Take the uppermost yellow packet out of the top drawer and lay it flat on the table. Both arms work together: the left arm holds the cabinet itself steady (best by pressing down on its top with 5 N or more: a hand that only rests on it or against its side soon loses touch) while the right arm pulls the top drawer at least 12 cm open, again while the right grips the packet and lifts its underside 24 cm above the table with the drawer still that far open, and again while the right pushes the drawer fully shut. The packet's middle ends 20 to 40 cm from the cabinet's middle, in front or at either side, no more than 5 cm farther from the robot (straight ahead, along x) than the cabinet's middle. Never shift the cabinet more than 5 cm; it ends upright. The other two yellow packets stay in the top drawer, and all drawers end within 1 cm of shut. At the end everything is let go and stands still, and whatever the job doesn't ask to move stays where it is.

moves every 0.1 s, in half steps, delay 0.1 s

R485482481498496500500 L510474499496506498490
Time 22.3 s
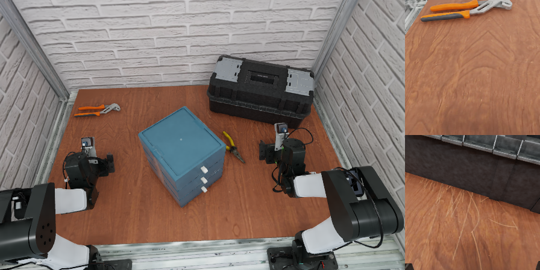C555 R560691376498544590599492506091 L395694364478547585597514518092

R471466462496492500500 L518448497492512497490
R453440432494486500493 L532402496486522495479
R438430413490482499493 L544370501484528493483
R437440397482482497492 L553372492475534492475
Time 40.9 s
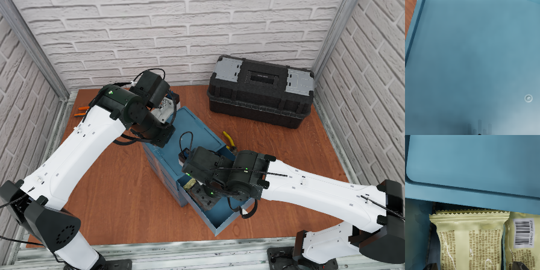C555 R493660317467590528568501574055 L466649351518594529586499448000

R484500495496496506490 L498532498489500507500
R484500493494496506490 L498532498489500507500
R484500493494496506490 L498532498489500507500
R484500493496496506490 L498532498489500507500
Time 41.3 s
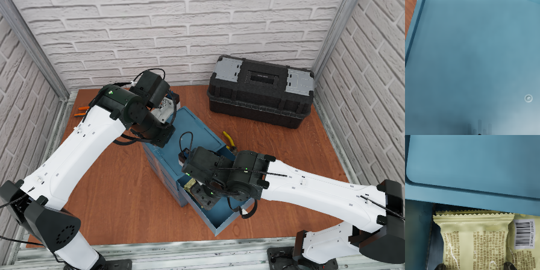C555 R493661317467590528568501574038 L466649351518594529586499448000

R484500495496496506490 L498532498489500507500
R484500495496496506495 L498532498489500507500
R484500495496496506495 L498530498489500507500
R493480487496496506495 L498532498489500507500
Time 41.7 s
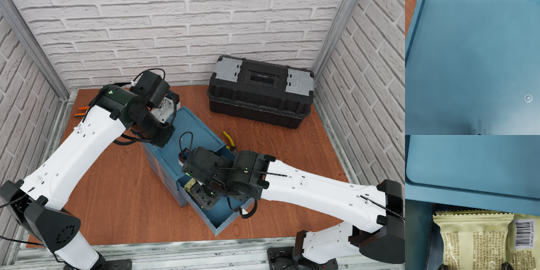C555 R493661317467590528568501574036 L466649351518594529586499448000

R501460482494496506505 L498532498489500507500
R523432488495496508500 L498532498489500507500
R542406495497498510500 L498530498489500507500
R566392505501496510500 L498532498489500507500
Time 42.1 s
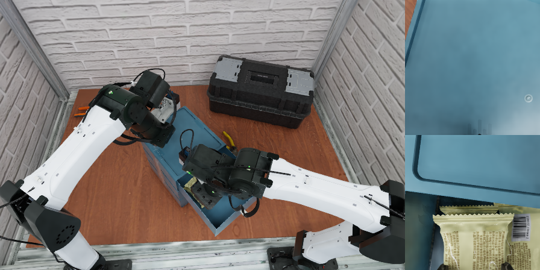C555 R494656316467590528567502574036 L466649351518594529586499448000

R581390512501496510500 L498532498489500507500
R574410507502494506500 L498532498489500507500
R562432501500492504500 L498530498489500507500
R535462491496490500500 L498532498489500507500
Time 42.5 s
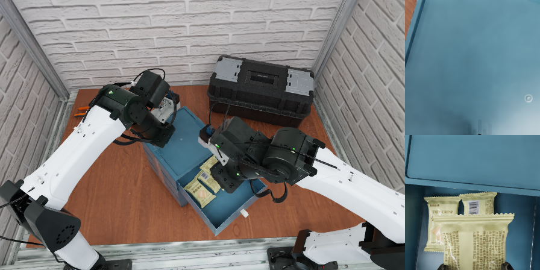C555 R504642321462587532569504572036 L466649351518594529586499448000

R517480485494490500500 L498532498489500507500
R505488484496492502500 L498532498489500507500
R499490488496494504500 L498532498489500507500
R497488490498496506500 L498532498489500507500
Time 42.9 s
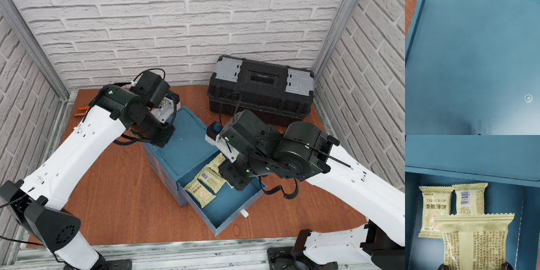C555 R509638320464588531568503573036 L466649351518594529586499448000

R497488492498496506500 L498530498489500507500
R497488492498496506500 L498530498489500507500
R497488492498496506500 L498530498489500507500
R497488492498496506500 L498532498489500507500
R497488492498496506500 L498532498489500507500
R496488494500496506500 L498532498489500507500
R498488496 L498532498489500507500
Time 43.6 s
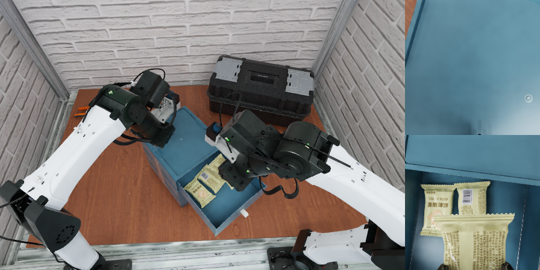C555 R509638320463588529567503574036 L466649351518594529586499448000

R498488498 L498530498489500507500
R498490500 L498530498489500507500
R498492500 L498532498489500507500
R500492500 L498530498489500507500
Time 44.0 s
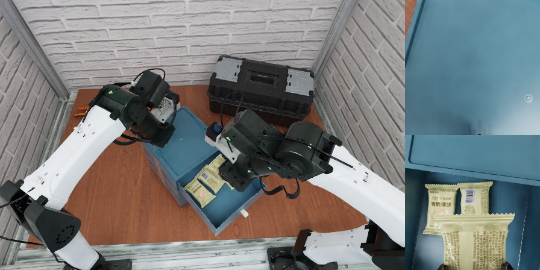C555 R509638319462588529566504575036 L466649351518594529586499448000

R500494500 L498532498489500507500
R500494500 L498532498489500507500
R500494500 L498532498489500507500
R500494500 L498532498489500507500
R500494500 L498532498489500507500
R500494500 L498530498489500507500
R498496502 L498532498489500507500
R498496502 L498530498489500507500
L498532498489500507500
L498532498489500507500
L498532498489500507500
L498530498489500507500
R521504512500504500500 L498532498489500507500
R542506523500506500500 L498530498489500507500
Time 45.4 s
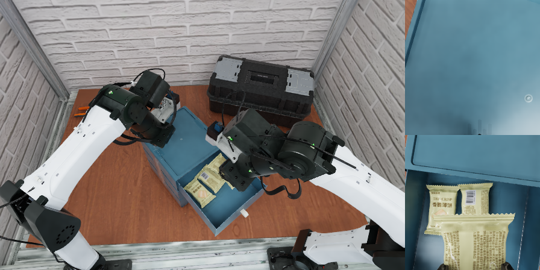C555 R509637319461587529566505575036 L466649351518594529586499448000

R564512531500508500500 L498532498489500507500
R574520530500508500500 L498532498489500507500
R574528528498504498500 L498532498489500507500
R570528529498502498500 L498530498489500507500
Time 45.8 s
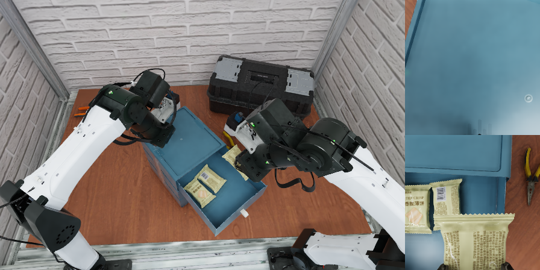C555 R520636326462586534573505568036 L466649351518594529586499448000

R566530529498500500500 L498532498489500507500
R564534527498498500500 L498532498489500507500
R558546524498496500500 L498532498489500507500
R553552522498494500500 L498530498489500507500
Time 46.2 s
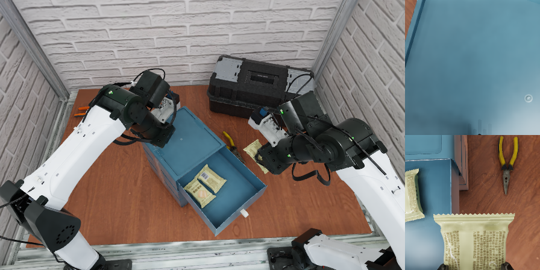C555 R533639331465586537578505563036 L466649351518594529586499448000

R541566517498492500500 L498530498489500507500
R535572517498492500500 L498532498489500507500
R523580510498492502500 L498532498489500507500
R516584507500492502500 L498530498489500507500
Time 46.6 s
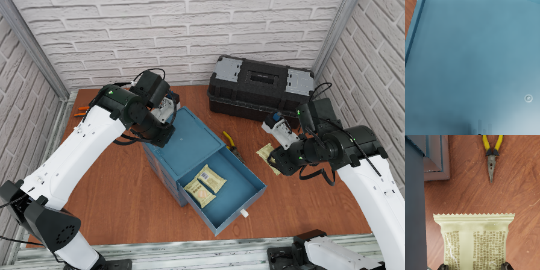C555 R544650334468588535580505560036 L466649351518594529586499448000

R508588505500490500500 L498530498489500507500
R504588504500492500500 L498532498489500507500
R504588504500494500500 L498530498489500507500
R506590504 L498532498489500507500
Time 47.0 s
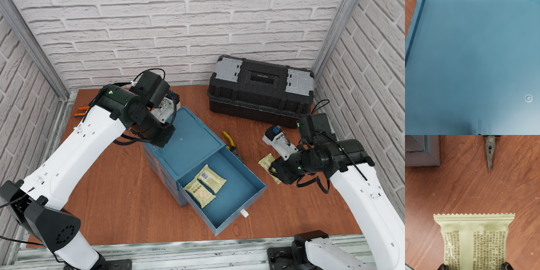C555 R547662333468589533579505561036 L466649351518594529586499448000

R506588504500496500500 L498532498489500507500
R504588504 L498532498489500507500
R502588506 L498530498489500507500
R502592504502496502500 L498532498489500507500
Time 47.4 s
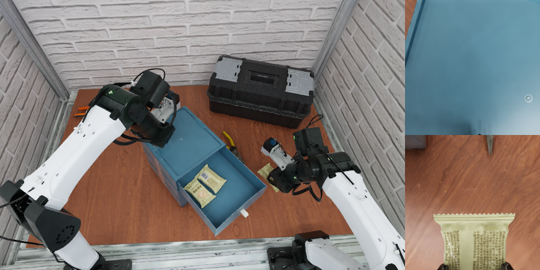C555 R549676333470590531579505562036 L466649351518594529586499448000

R498590506 L498530498489500507500
R493590508 L498530498489500507500
R491590509 L498532498489500507500
R491586509 L498532498489500507500
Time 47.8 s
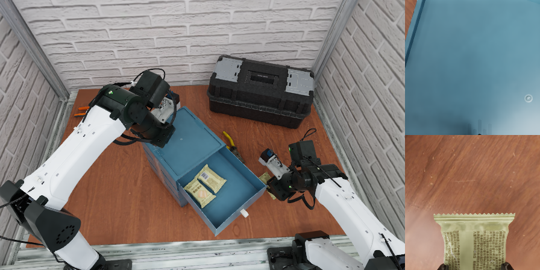C555 R550692332470591529578506562036 L466649351518594529586499448000

R491566509504498502500 L498530498489500507500
R491546509506498502500 L498532498489500507500
R493534508506498504500 L498532498489500507500
R496534502 L498530498489500507500
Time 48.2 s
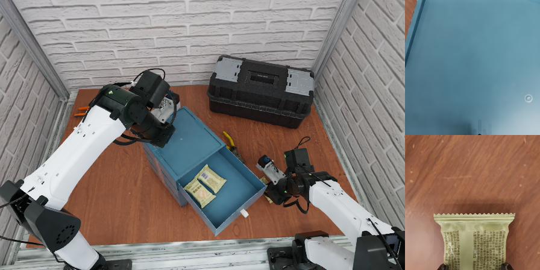C555 R550701333470590531578505562036 L466649351518594529586499448000

R494530494 L498530498489500507500
R495522492 L498532498489500507500
R495516492498498502534 L498532498489500507500
R495516488496498502534 L498532498489500507500
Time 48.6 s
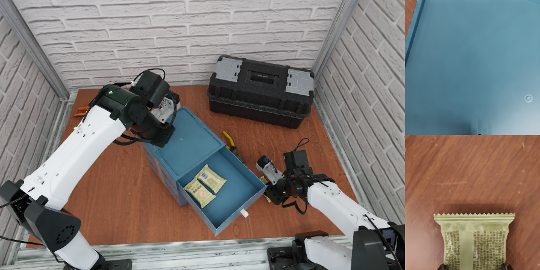C555 R550703335470589533578503562043 L466649351518594529586499448000

R495518486494498502520 L498532498489500507500
R495518484494498502500 L498532498489500507500
R495518482492498501500 L498530498489500507500
R497518484494498502500 L498530498489500507500
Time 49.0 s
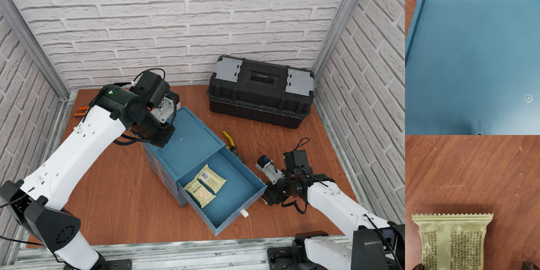C555 R550703335470589534578503562069 L466649351518594529586499448000

R497500482494498502500 L498532498489500507500
R497484482494498502500 L498530498489500507500
R508460471492498501500 L498532498489500507500
R519442463494498502500 L498532498489500507500
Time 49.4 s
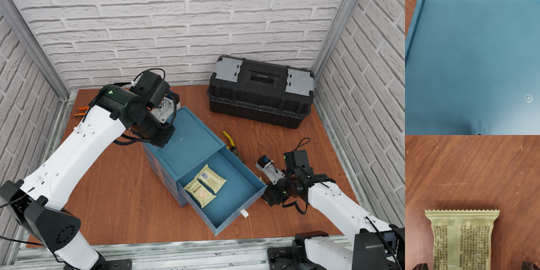C555 R550702335470589534578503563069 L466649351518594529586499448000

R523448458492498501500 L498532498489500507500
R518468447488496501500 L498530498489500507500
R506496448482494503500 L498532498489500507500
R499508458482494503500 L498532498489500507500
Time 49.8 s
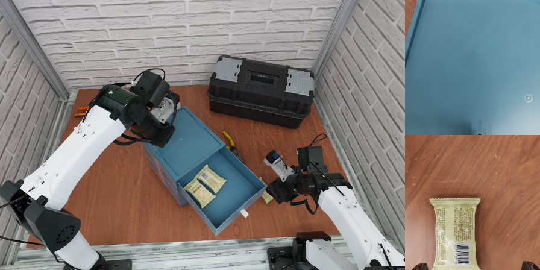C555 R554691333471588538579500561069 L466649351518594529586499448000

R494512471486494503500 L498532498489500507500
R493508481490496503500 L498532498489500507500
R493506487492496503500 L498532498489500507500
R493504489494498504500 L498532498489500507500
